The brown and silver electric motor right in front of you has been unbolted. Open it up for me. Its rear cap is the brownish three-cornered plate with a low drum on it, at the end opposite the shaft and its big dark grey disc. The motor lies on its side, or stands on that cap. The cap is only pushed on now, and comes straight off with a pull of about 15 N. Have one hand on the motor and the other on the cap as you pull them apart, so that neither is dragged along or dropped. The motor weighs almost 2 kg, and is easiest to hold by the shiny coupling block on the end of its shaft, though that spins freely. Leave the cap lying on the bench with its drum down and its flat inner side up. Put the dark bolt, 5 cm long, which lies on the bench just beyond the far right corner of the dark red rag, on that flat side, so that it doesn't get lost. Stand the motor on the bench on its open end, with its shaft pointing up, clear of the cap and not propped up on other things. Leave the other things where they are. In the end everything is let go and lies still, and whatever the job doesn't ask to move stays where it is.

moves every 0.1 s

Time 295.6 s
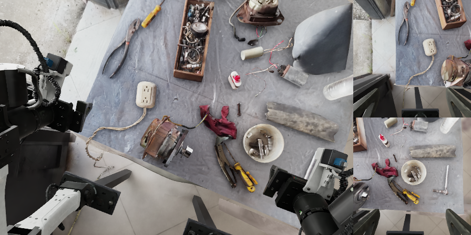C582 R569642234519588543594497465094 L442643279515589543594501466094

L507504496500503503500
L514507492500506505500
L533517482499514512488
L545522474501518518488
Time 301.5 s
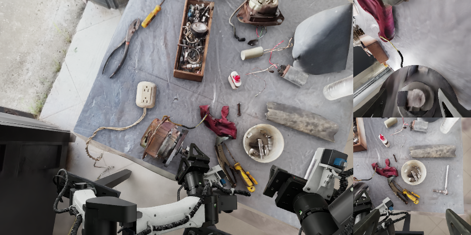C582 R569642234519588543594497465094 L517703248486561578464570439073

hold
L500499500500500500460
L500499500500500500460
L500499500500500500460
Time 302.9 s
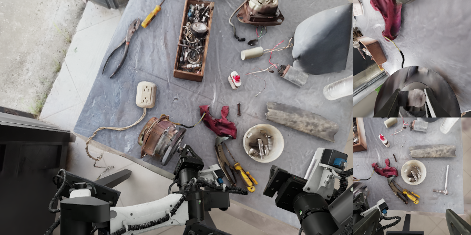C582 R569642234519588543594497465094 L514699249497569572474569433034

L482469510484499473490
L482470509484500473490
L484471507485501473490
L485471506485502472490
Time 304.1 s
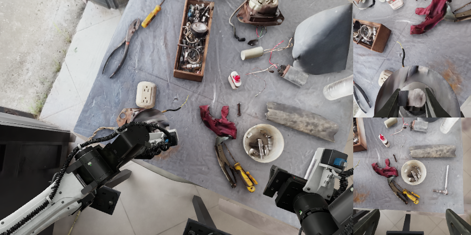C582 R569642234519588543594497465094 L491682265547578541524534409034

L502442502495511464490
L507439500499512466490
L513435499503513467490
L522436497509514471490
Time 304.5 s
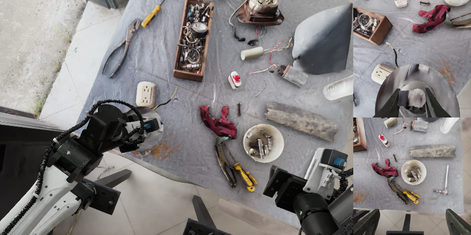C582 R569642234519588543594497465094 L484681267555577532532515407034

L527436496513514474490
L529436497516514475490
L529436498516513476490
L530436497516513476490
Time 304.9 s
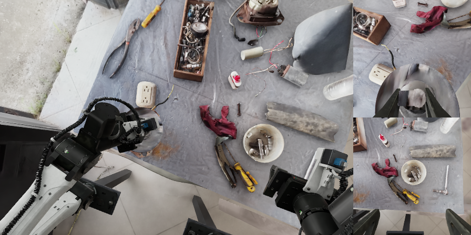C582 R569642234519588543594497465094 L483681267556577530532514406034

L530436498516513476490
L529437499516512476490
L528437503517511476490
R494506501500499505489 L528439508518509476490
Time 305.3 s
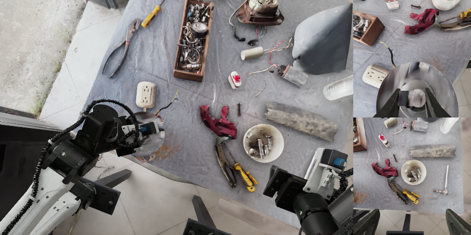C582 R569642234519588543594497465092 L484680263560576525528509405034

R489512502501498509489 L528443513517508476490
R473530506502495522470 L528451518514507475490
R459542509504492534475 L529459522510507474490
R448548512507492543472 L530464527507507471490
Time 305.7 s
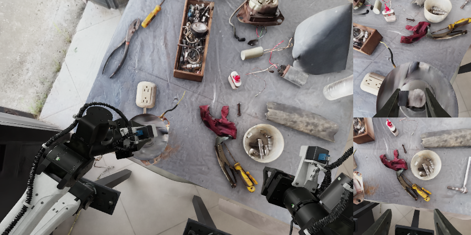C582 R563654234497592539594516469056 L486675261569569522525506403034

R441546516510493548484 L532468531505507468490
R437543519512494551489 L536473531503509467490
R437540520513496553500 L537477527501510466490
R440537522512498552500 L535476521500511468490
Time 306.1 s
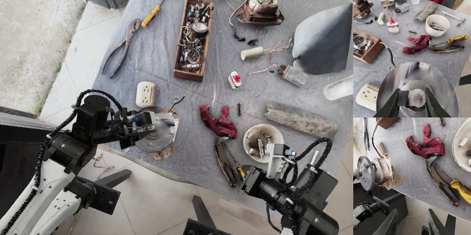C582 R546674235453579540576559473042 L490675268578559520527497404034

R442536524510499551500 L533473515501512469490
R448531526510501544500 L529470511503512472490
R452525526510501537500 L526468508505512474490
R463516526510502527500 L522468506506511477490
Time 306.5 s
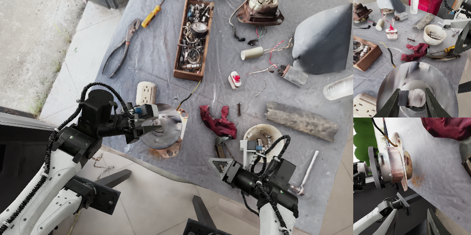C582 R531690239427554542547584473042 L494675270584552517525490404034

R472509526509502519500 L519470504506510479490
R482501522508501513500 L517473503506510481490
R488496518507501509500 L516475502505510482490
R493493511505500507500 L515476502505510482490
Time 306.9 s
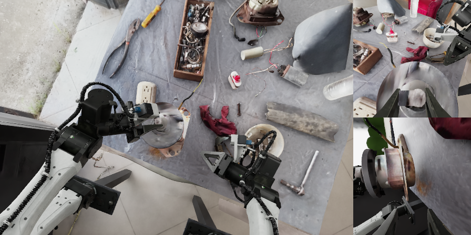C582 R526694244424545546539589478042 L495674271585550516525489404034

R493493505503500506500 L515476502505510482490
R493493501501499506500 L515475501507510483490
R493495499500498506500 L514472500509510484490
R493494498500498506500 L513469500511510485490
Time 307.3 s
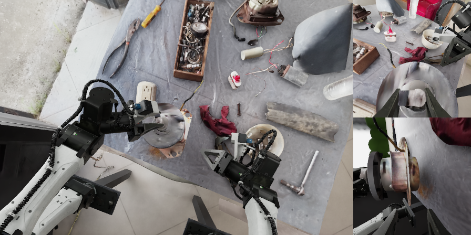C582 R526693246424544548538590478042 L496676271587547514524484404034

R493494497500498506500 L512468500511509486490
R494495498500498505500 L511471500511508488490
R496497498500498504500 L509476501510506490490
R497499498 L507480501509505492490
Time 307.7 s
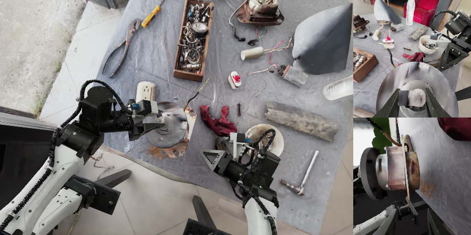C582 R525692246422540547535591480042 L497673271590542512520485403034

L506482500508505493490
L506483500508505493490
L506483500508505493490
L506483500508505494490
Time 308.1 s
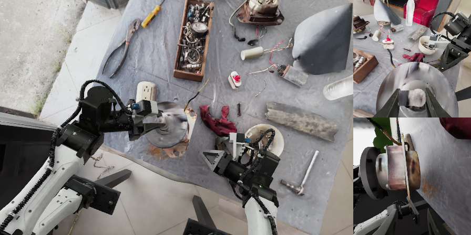C582 R525692245421539547534592480042 L497672271590541512520485403034

L506484501508504494490
L506484501508504494490
L506484501508504494490
L506484501508504494490
L506484501508504494490
L506484501508504494490
L506484501508504494490
R497501499501502500500 L506484501508504494490
R494502498502503500500 L506484501508504494490
R486502496504506501500 L505484501508504494490
R482497500510510501500 L505484501507504494490
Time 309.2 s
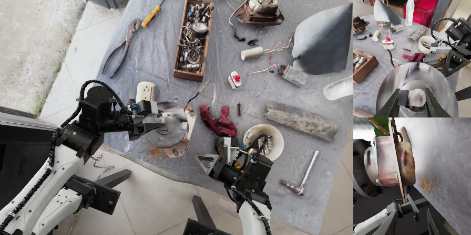C582 R520696241419538545530592476042 L497672271590541512519486403034

R480493505514514500500 L505484501507504494490
R482490511517517500500 L506484501507504494490
R487484521518519500500 L505484501507504494490
R490479528520519500500 L505484501507504494490
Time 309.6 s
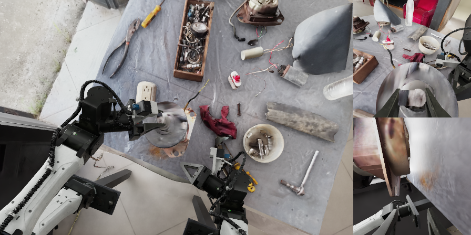C582 R509701235422536551528593477042 L497672271590541512519486403034

R493478533518517500500 L505484502507504494490
R497478537516515500500 L506484501506504494490
R502476537515514500500 L506484501506504494490
R502478534513512500500 L505484501506504494490
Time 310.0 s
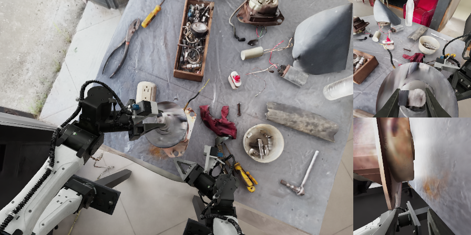C582 R505701238425533556527594480042 L497672271590541512519487403034

R504479530512510500500 L505484501506503494490
R506479530512510499500 L505485501505503494490
R509478529512510499500 L505485500504503494490
R509478528512510499500 L505486500504503494490
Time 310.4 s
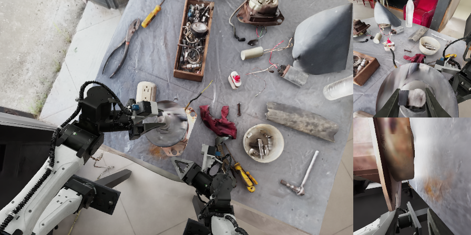C582 R503702239424533557526594480042 L497672272591540513518489402034

R510479527512510499500 L505487499503503494490
R510479527512509499500 L504487499503503494490
R510479526511509500500 L504488499503503495490
R510479526511509500500 L504488499503503495490
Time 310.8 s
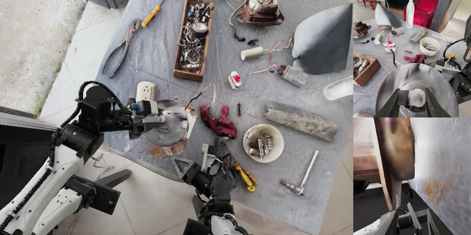C582 R503701240425532558526595481042 L497671272591539514519490402034

R510480524510509499500 L504489498503504495490
R509482521510508499500 L504490497502504495490
R507484517509506499500 L504491495502505496490
R503492503505502500500 L504492495503505496490
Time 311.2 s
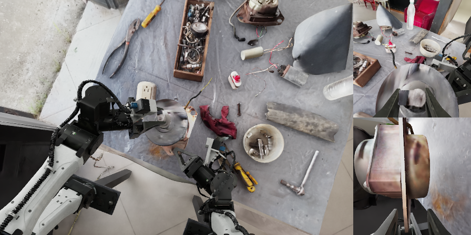C582 R505696247430527566526596488042 L497670273591538514520488403034

R499501495 L504492497504504497490
R498504492 L504492498505504497490
R497506491497498500500 L503492498505504497490
R498507491497498500500 L503492498505503497490
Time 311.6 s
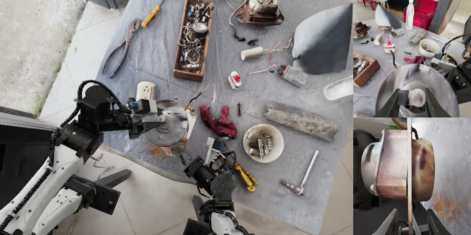C582 R506695247431526567526596490042 L498670272592538513519487403034

R498506493497498500500 L503492499505503497490
R499504496 L503492499504503497490
R498503497 L503492499504503497490
R498503497 L503493499504503497490
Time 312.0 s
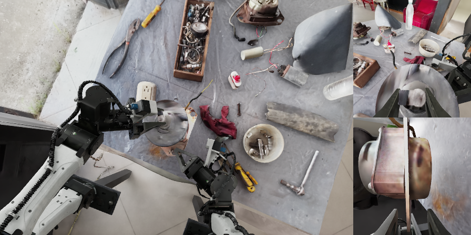C582 R506696247431526567526596489042 L498670272592538513518488402034

R499502497 L503492499503503497490
R499503497 L503493499503502497490
R498502497 L502492499503502497490
R498500498 L502493499503502497490
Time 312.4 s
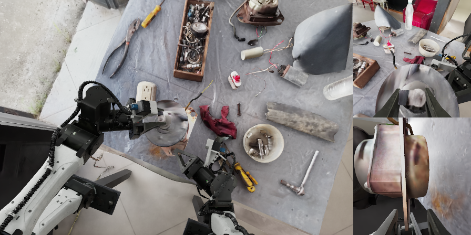C582 R505697246430527566526596487042 L498670272592538512518489402034

L502493500503502497490
L502493500503502497490
L502493500503502497490
L502493500503502497490
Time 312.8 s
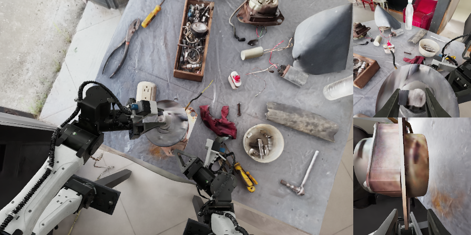C582 R505697246430528566526596487042 L498670272592538512518489402034

L502493500503502497490
L502493500503502497490
R500500500501500500460 L502493499503502497490
R500500500501500500460 L502493499503502497490
R500500500500500500479 L502493500503502497490
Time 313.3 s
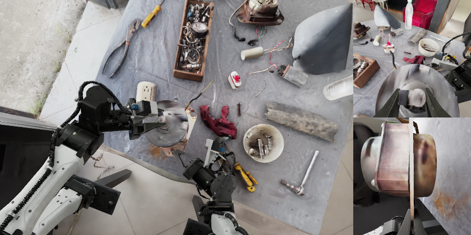C582 R505695246429526566526596490003 L498670272592538512518489402034

R502505500497502500500 L502492500503502496490
R502505501497502500500 L502492500503502496490
R502505500497502500500 L502492500503502497490
R502504501497502500497 L502489500503502497490
R502504500497502500497 L501487500503502496490
R501503500496501499497 L500479500503502496490
R501503500496501499497 L499471500503502496490
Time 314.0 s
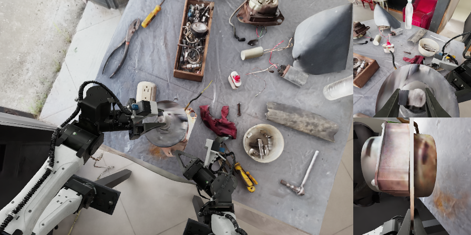C582 R505695245429526565526596490003 L498670271591539512518488402034

R501503501496501499497 L497463500503502496490
R502504502496502498497 L495456500504503496490
R502506502496502497497 L493452500504502495490
R503509502495502496497 L492448500504502495490
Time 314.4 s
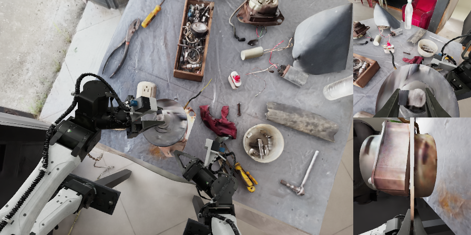C582 R504691245428523565525597494003 L497665272591541511518486403034

R504513502492503496497 L492447499506502494490
R504518501490503495497 L492447498507503494490
R505523499487504495497 L493449496507503494490
R505527498485504495497 L493451495507504493490
